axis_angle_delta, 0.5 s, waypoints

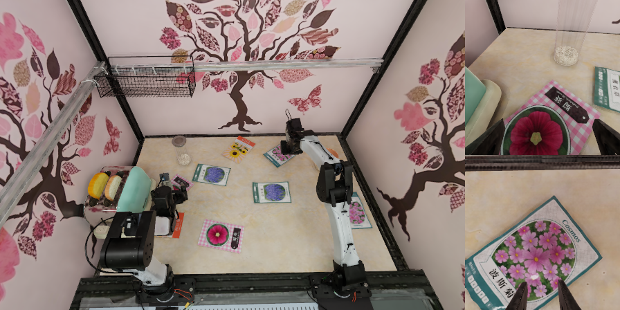R 595 -221 48, 47 1 -88, 1 -100 -1, 33. L 381 335 68, 90 16 -42, 17 -99 0, 94. Camera -119 67 888, 64 -1 -77, -2 -100 -1

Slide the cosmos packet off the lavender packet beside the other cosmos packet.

right position: 5.1 -0.2 1.7; rotation: 0.03 -0.99 0.16 17.7; gripper: 8.0
left position: 0.0 0.0 0.0
